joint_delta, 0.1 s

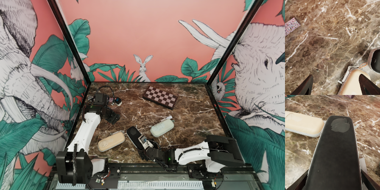R joints 84 95 38 18 34 22, 136 75 69, 62 57 -54, 69 -73 3, 77. L joints -2 72 60 -52 12 34, 295 261 158, 41 -23 -88, -60 -80 -8, 77. Camera -129 87 894, 63 -2 -78, 0 -100 2

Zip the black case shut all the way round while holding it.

R342280426364229303459 L404565534450507678492
